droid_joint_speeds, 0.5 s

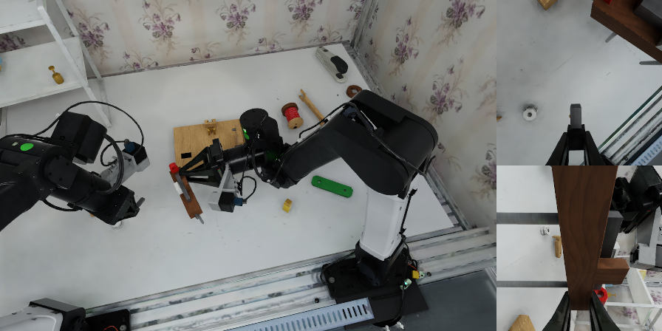R joints 35 106 40 51 -55 -95, 255 45 126, -2 99 -15, 14 16 98, 19. L joints -26 72 56 -62 13 14, 196 165 128, 9 -29 -95, -68 -72 16, 15. Camera -115 -8 712, 52 -12 -84, -21 -98 0

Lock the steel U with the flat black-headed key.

[0.00, 0.00, 0.00, 0.00, 0.00, 0.00, 1.00, -0.11, 0.29, 0.32, -0.15, 0.13, 0.53, 1.00]
